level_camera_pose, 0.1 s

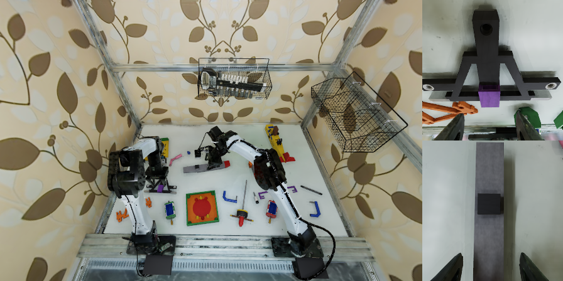R -38 822 516, -50 86 -7, -15 -1 99, 57. L -284 817 395, -2 93 -37, 100 0 -5, 52. Camera 871, -2 77 64, 100 2 0
R491706379450586493485499599057 L429704349498593463600500495052

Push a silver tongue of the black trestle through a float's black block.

R490711378450586493485499599058 L429708349499594467600500495051
